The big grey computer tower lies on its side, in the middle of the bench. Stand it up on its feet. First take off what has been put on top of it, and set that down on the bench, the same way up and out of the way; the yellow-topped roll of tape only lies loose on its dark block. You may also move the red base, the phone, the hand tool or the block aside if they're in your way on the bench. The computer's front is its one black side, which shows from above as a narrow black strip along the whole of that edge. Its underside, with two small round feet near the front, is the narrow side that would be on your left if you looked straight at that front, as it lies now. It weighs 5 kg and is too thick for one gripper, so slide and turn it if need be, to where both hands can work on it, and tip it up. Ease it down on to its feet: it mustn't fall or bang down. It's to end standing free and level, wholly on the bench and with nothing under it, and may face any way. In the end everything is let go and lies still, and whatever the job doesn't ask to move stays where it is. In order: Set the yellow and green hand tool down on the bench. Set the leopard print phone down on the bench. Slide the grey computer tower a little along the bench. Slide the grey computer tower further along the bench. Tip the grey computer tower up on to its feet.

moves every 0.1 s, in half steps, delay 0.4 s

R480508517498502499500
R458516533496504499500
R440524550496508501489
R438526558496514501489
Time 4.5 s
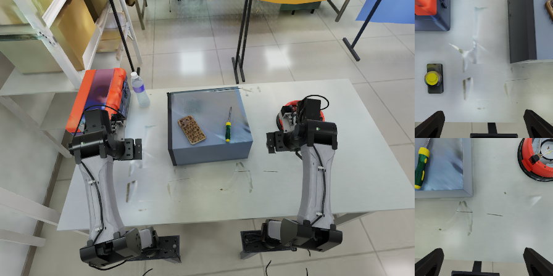C557 R565670352495590543600502508092 L429669346498590543600499507092

R446522558498518499494
R445518560501520498492
R444512564503522499492
R441508567504522499500
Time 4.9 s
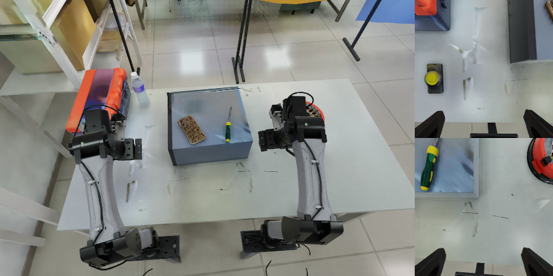C557 R557673356494592539599502511085 L429669346498590543600499507092

R463500549506518500500
R462502547504518499492
R457502549504518499492
R439508560503516499500
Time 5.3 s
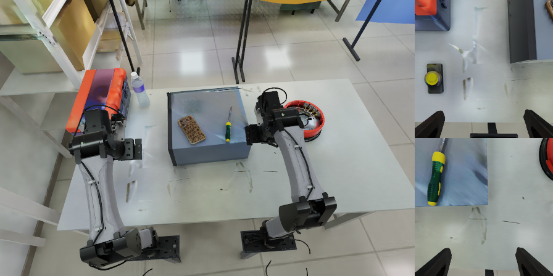C557 R546679364497594535600501506075 L429669346498590543600499507092

R457510543500514500500
R460510542500514500493
R463506539502514501493
R455504542501512498500
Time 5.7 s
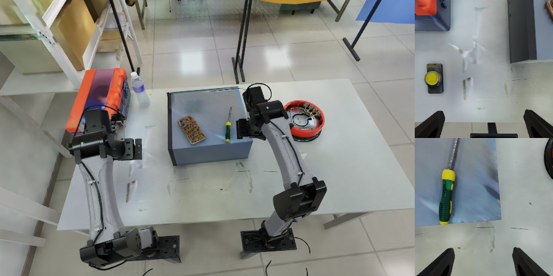C557 R538681372499594535600501501067 L429669346498590543600499507092

R458512533499512497500
R475510519497510497500
R486508510497510497494
R489502509497510497494
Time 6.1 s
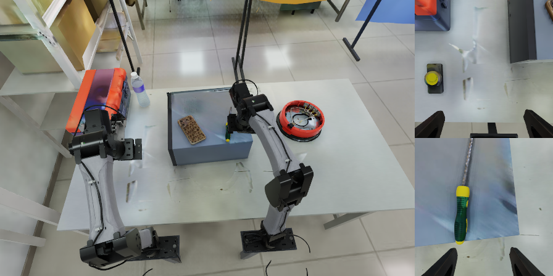C557 R530684379500594535600501497061 L429669346498590543600499507092

R486504510497508497500
R486508506495506496500
R489510503493506496500
R489508503493506496500
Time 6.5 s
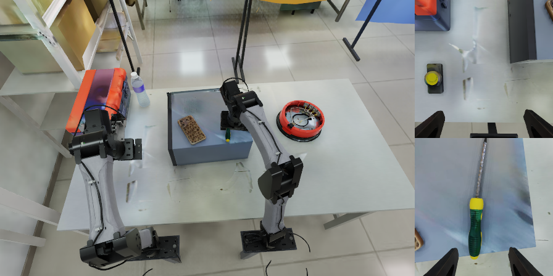C557 R525686384501594535600501495057 L429669346498590543600499507092

R489506503495506496500
R492508499495506494500
R497506495495504494500
R500504494495504494500
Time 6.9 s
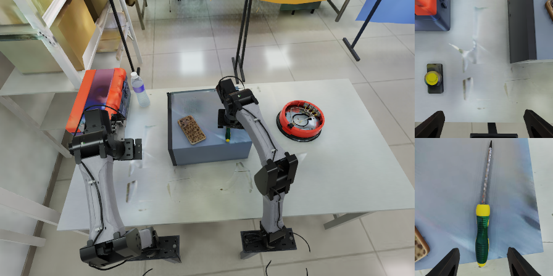C557 R522686386501594535600502493056 L429669346498590543600499507092

R502504494495504496500
R502504494495504496500
R502504494495504496500
R502504494495504496500
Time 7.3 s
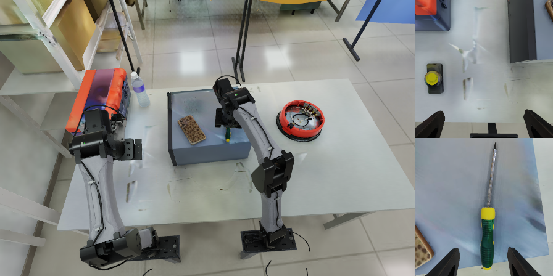C557 R521687387501594534600501492056 L429669346498590543600499507092

R502504492495504496500
R502504492495502494500
R502504492495502494500
R502504492495502494500
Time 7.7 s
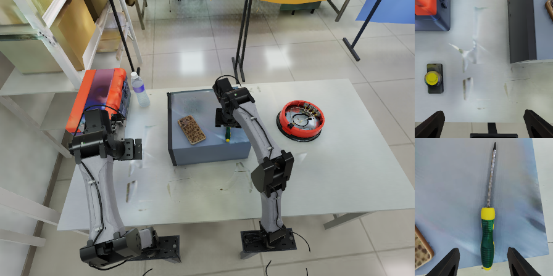C557 R521687387502594534600501492056 L429669346498590543600499507092

R502504494495502496500
R502504494497502497500
R502504494
R503520497493502496500
R506534500489504496500
R508550502484504497500
R508560502482504496500
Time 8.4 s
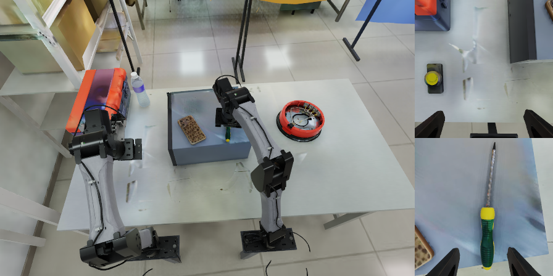C557 R521687387502594534600501491056 L429669346498590543600499507092

R506560502482504498500
R508552502485504500500
R507544504489504503500
R508538502491504501500
R504534501493502502500
R504532501493502502500
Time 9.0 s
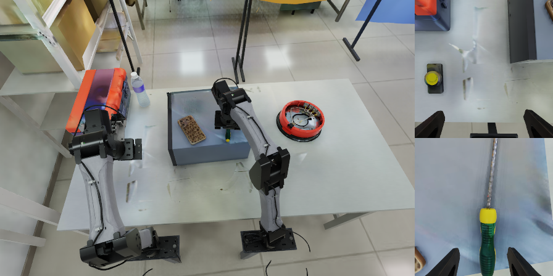C557 R521693388504596528600499491056 L429669346498590543600499507092

R504532501495502503500
R504524501
R504520501496502501495
R504510501497502501495
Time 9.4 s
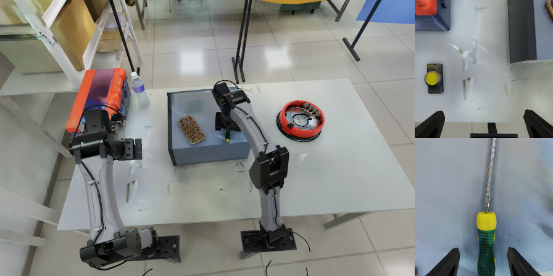C557 R521697388504596526600498491056 L429669346498590543600499507092

R504508499497502501490
R504508499497502501490
R505510497497502501490
R506508495496502501490
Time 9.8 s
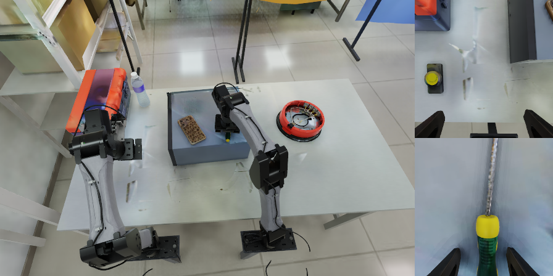C557 R521700388504597525600498491052 L429669346498590543600499507092

R506506495496502501490
R506504495497502501490
R506504495497502501490
R506504495497502501490
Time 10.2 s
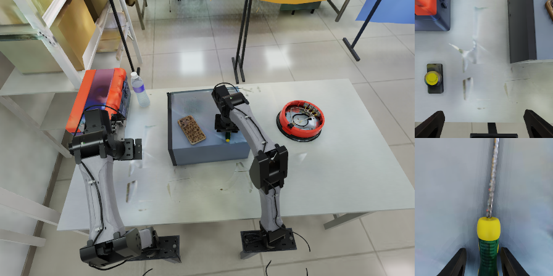C557 R521700388504597525600499491038 L429669346498590543600499507092

R506502495497502501490
R506502495496502501490
R506504495496502501490
R506502495496502501495
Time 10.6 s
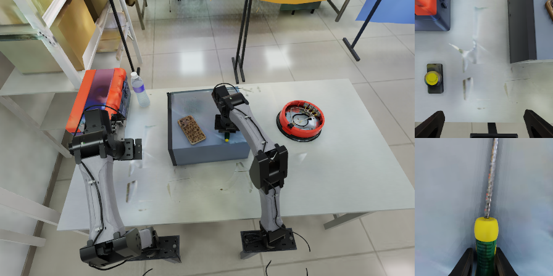C557 R521701388504597525600499491023 L429669346498590543600499507092

R508502496496502501495
R506502495496502501495
R506502495496502501505
R506502495
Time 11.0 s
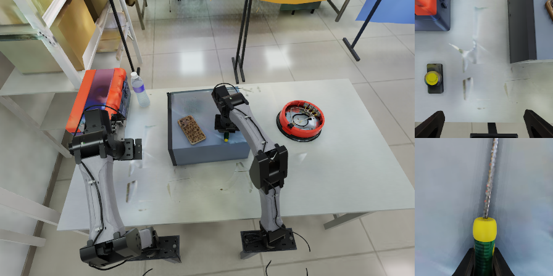C557 R521701389504597526600499491020 L429669346498590543600499507092

R506502495
R506502495
R506502495
R506502495
R505502497
R505502497
R503502497
R501502496
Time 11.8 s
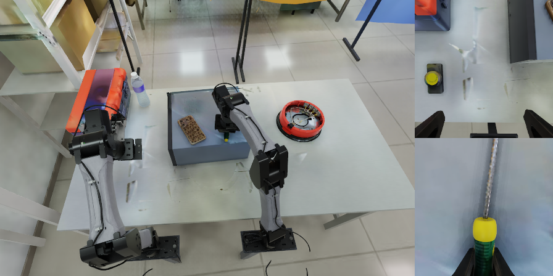C557 R521701389503597525600500490020 L429669346498590543600499507092

R501502496
R501502496
R501502496
R501502496
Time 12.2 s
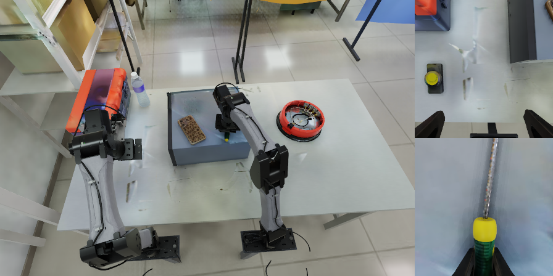C557 R521701389503597525599500490020 L429669346498590543600499507092

R501502496
R501502496
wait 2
R501492496
R501482496
R514474494500504500500
R528468492502506501500
R552472483504512501500
R571470474508518502500
R573470468510518503500
R573466468511518504500
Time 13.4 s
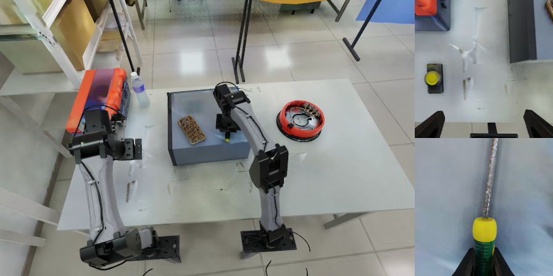C557 R522699387504597522599498489020 L429669346498590543600499507092

R571468474514518502500
R573474475516518503500
R550474488518512504500
R551472491518512504500
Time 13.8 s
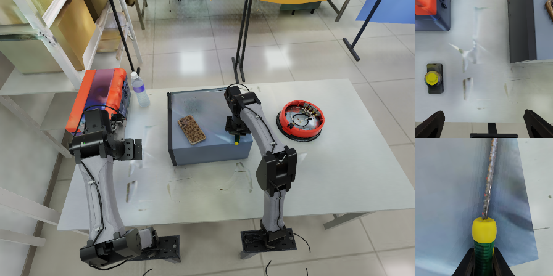C557 R534699382507598517598496480020 L429669346498590543600499507092

R556474490520514502500
R571478481516516501500
R554476488516512501500
R553474492518510502500 L513504511500496500500
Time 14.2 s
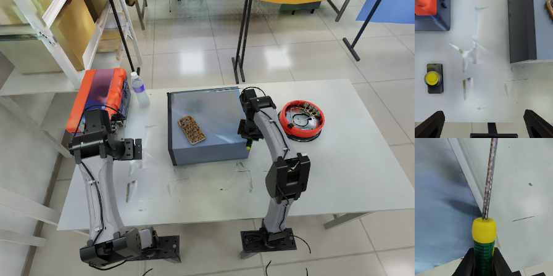C557 R545698376509598515595496471020 L429669346498590543600499507092

R557480486516508501500 L526510523500494500500
R572482477516512501500 L538514533500490500500
R554478488517508499500 L526514531500490500500
R552478489517506499500 L529520541502484501500
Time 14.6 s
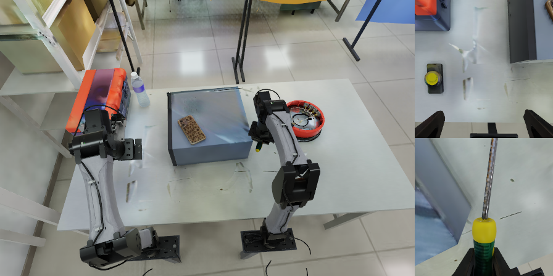C557 R556698372511598515592496461020 L429669346498590543600499507092

R554480490517506499500 L537524549501480503500
R569484480515510498500 L554526561501480503500
R556482488516506497500 L536520551501480503500
R549488490516504497500 L534518553504476501500
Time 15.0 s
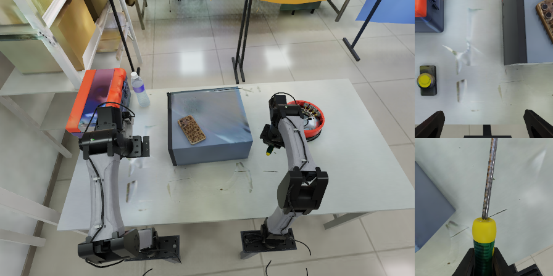C557 R567697367512598514587496451020 L435670349499590543600498508092

R547498492516502497500 L537514556508474502500
R559506485516506497500 L555514566508476502500
R548498494516504497500 L539506556508480502500
R539510502518500495500 L538502558511478504500
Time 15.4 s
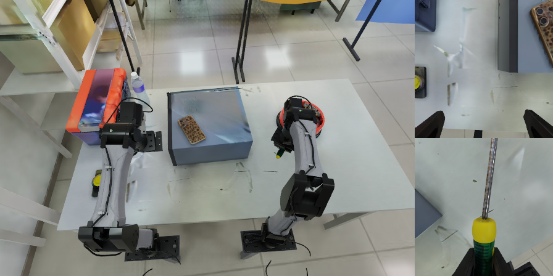C557 R577697363513598513583496444020 L443674355496591541599498512092

R534526506518498495500 L540498559511476504500
R540544500516500495500 L556502568511476504500
R533526508519500493500 L543502558510480501500
R531528514521500492500 L539506554510478503500
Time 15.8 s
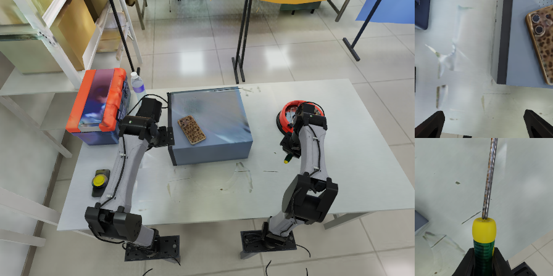C557 R586700358513598511579496438020 L452679362493592538598500520092

R532536518522498490500 L541504555510476503500
R539554510519500491500 L557506564510476503500
R533536517519500491500 L544508547505482504500
R533536521521498492500 L539514542503480505500
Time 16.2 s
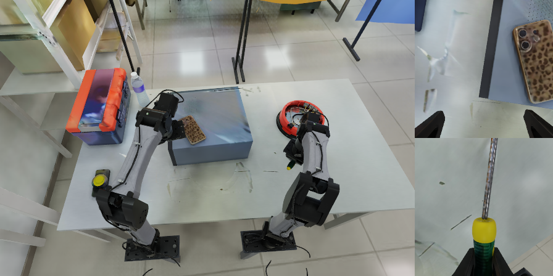C557 R590709354513599509576496435020 L460682370489591539596500527092

R536544524521498492500 L540512540503478505500
R539564515517500493500 L550514547503478505500
R538568514515500492500 L551524539498478508500
R534564519515498492500 L540526527495480509500
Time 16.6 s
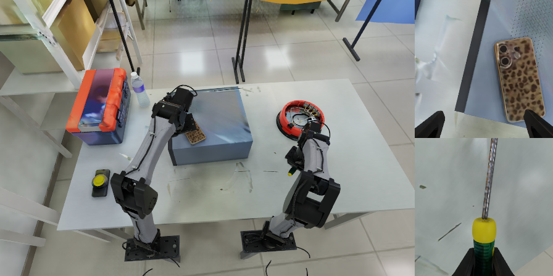C557 R594718352514599509574496433020 L469683379487590541594498534092

R530554524515498492500 L524522516495482509500
R525534527515496492500 L510516503493486510500
R519528527515494492500 L496510492493488510500
R514524523515494492500 L492508487493492510500
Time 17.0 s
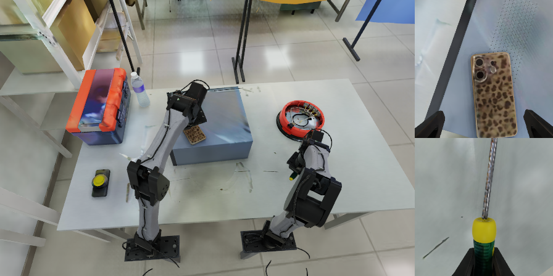C557 R599729350514598510571497430020 L479685389485589543591495541092

R510526520513494493500 L489510482492494512500
R509524518510494495500 L492510485494496511500
R509520519510494495500 L493508487494498511500
R507518517510496495500 L493510489495498509500
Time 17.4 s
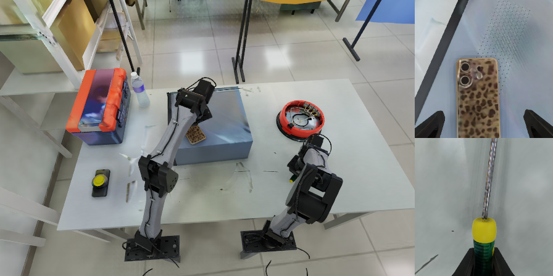C557 R601735350515598512571497429020 L482686393483589543588494546092

R505518516510496495500 L493510489494498511500
R506518514510496495500 L493510489495498509500
R506516514510496495500 L493510487494498511500
R506510514509496497500 L493510487494498511500
